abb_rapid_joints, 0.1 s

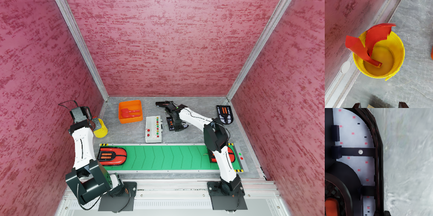R joints 37 130 108 -66 9 115, 379 -58 53, 14 -11 -98, -97 -21 -11, 3. L joints 29 75 64 -41 0 0, 308 479 204, 53 30 -79, 50 -87 0, 36. Camera -120 67 892, 64 -1 -77, -1 -100 1
T_ROB_R: MoveAbsJ [37.0,130.1,108.4,-65.5,9.5,114.8], vmax, fine, tool0;
T_ROB_R: g_MoveTo 3.3;
T_ROB_L: MoveAbsJ [29.4,75.2,64.4,-41.4,-0.2,-0.4], vmax, fine, tool0;
T_ROB_L: g_MoveTo 35.6;

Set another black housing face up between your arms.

T_ROB_R: MoveAbsJ [37.2,130.3,107.7,-65.1,11.6,115.3], vmax, fine, tool0;
T_ROB_R: g_MoveTo 16.3;
T_ROB_L: g_MoveTo 34.4;
